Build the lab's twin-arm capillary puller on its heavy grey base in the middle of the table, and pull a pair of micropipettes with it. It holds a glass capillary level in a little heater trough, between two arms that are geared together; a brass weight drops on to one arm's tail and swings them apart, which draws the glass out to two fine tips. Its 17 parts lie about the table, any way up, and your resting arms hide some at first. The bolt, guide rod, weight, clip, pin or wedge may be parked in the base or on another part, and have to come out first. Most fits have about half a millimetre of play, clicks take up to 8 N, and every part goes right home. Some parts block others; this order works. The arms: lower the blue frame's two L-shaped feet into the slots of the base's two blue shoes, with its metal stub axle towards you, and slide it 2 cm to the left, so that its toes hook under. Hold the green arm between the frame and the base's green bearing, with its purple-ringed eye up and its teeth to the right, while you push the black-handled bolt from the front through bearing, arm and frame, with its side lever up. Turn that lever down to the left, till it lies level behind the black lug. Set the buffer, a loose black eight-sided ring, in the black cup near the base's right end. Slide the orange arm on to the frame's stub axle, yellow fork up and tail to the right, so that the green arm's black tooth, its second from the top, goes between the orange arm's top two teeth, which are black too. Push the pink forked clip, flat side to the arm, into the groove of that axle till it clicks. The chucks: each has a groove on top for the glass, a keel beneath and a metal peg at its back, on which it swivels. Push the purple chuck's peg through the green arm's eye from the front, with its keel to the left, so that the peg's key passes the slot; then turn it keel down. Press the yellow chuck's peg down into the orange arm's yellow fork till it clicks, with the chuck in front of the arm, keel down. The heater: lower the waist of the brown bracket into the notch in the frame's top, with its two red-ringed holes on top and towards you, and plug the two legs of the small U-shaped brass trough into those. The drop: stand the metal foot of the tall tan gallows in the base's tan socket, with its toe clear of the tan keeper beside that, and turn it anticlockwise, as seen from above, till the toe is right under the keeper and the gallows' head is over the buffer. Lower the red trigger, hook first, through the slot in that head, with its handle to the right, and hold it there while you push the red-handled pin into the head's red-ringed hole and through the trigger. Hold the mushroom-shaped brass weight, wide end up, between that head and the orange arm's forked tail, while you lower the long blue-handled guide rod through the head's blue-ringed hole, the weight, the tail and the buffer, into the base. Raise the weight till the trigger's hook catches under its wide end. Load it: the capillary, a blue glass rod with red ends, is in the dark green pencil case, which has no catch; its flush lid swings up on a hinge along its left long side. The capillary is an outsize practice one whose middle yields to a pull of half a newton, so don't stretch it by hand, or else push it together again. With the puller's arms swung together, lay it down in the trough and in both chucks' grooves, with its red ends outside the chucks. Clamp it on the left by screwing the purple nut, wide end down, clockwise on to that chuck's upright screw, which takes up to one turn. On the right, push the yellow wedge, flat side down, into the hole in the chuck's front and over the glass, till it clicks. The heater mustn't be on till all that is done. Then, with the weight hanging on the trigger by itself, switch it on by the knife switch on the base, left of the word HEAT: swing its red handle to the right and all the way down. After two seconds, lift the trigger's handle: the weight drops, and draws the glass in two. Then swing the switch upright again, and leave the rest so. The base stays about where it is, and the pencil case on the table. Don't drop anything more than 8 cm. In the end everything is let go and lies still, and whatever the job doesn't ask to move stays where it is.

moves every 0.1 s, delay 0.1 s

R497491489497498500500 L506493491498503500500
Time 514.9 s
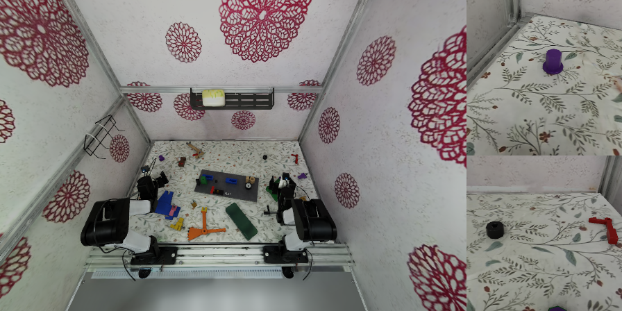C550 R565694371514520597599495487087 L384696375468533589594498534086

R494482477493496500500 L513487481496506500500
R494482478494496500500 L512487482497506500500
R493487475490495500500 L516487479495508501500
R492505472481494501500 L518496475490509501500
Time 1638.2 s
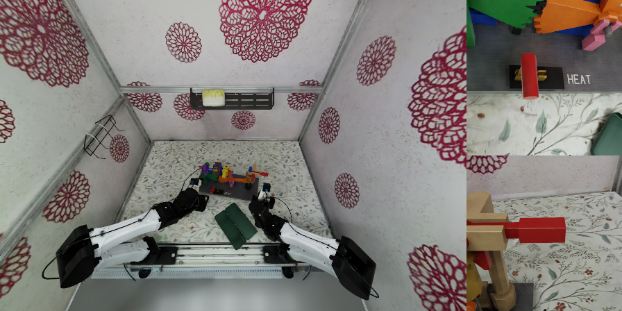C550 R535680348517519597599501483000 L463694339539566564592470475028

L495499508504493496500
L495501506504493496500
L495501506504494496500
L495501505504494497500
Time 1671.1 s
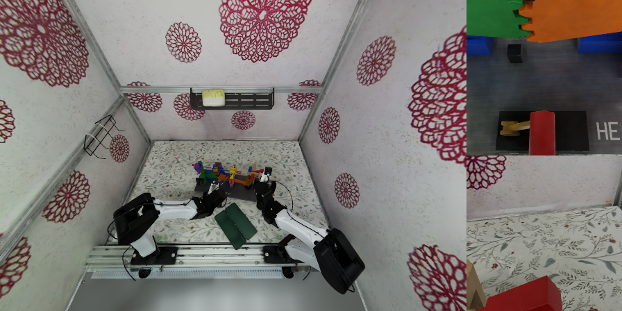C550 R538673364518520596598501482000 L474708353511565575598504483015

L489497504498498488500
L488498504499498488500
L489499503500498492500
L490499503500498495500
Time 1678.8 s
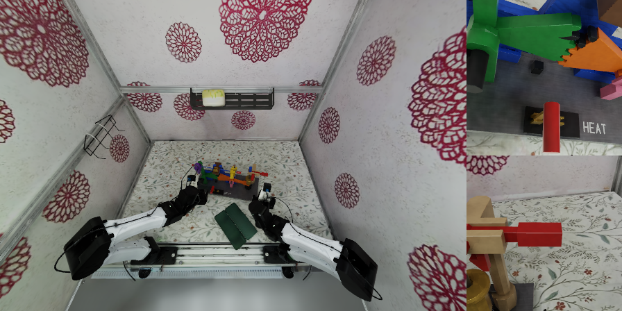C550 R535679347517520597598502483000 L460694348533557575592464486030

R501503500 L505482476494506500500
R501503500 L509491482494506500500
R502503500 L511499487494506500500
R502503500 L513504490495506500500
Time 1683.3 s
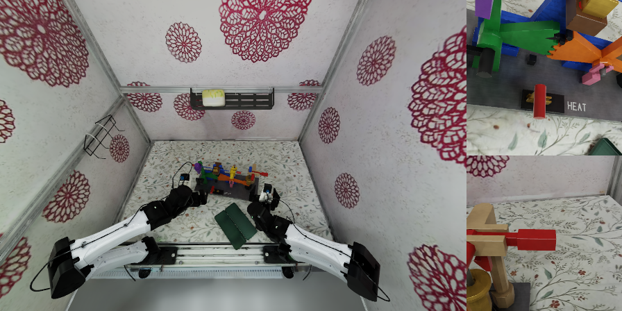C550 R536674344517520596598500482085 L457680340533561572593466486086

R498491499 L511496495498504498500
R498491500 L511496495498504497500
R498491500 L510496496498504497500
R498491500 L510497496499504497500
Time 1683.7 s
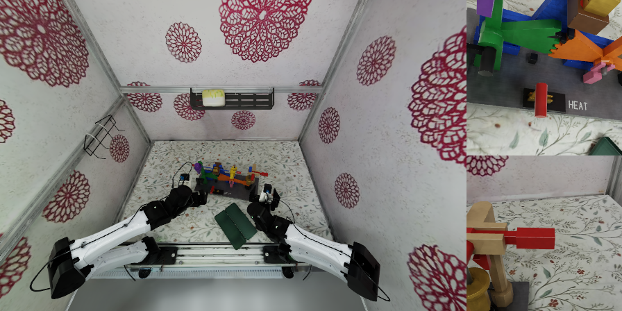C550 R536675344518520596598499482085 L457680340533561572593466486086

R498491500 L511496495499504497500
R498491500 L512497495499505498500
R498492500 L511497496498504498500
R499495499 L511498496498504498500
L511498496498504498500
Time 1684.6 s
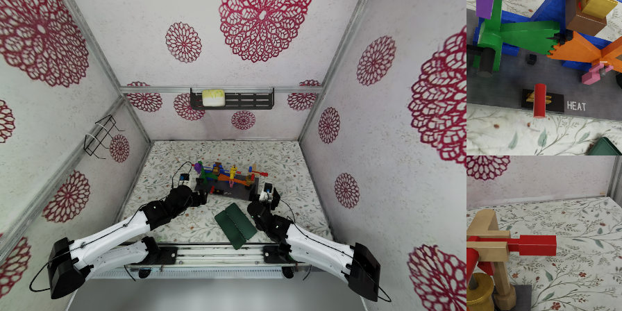C550 R535673344517520597598500483085 L458680340534561572593466485086

L507501497498503498500
L504502497
L503501498
L503501498
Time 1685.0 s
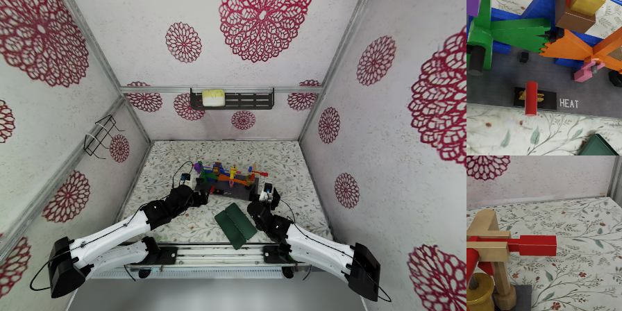C550 R535672344517520597598500483085 L459679339536561571592464484086

L503501498
L503501499
L502501499
L502501499
L502501499
L502501499
L502501499
L502501499
L502501499
hold
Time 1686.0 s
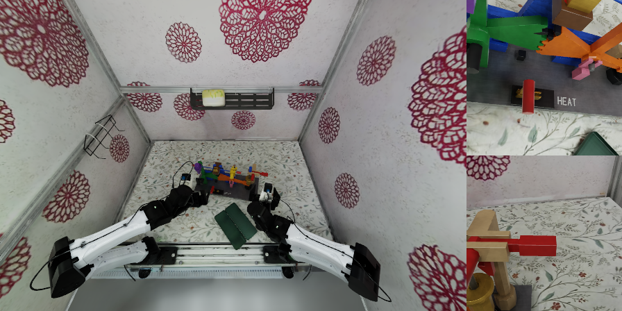C550 R535672344517520597598500483085 L460679339537561570592463483086

hold
hold
hold
hold
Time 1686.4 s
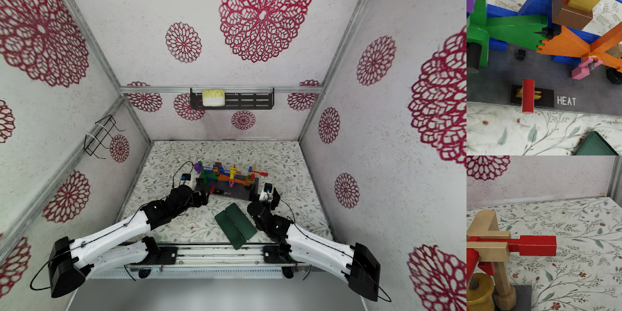C550 R535672344517520597598500483085 L460680339537561570592464483086

hold
hold
hold
hold
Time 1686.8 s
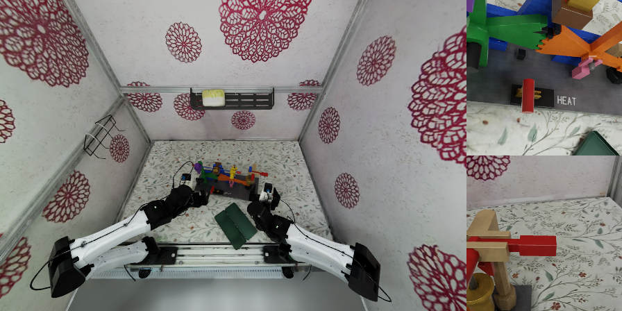C550 R535672344517520597598500483085 L460680339537561570592464483086

done
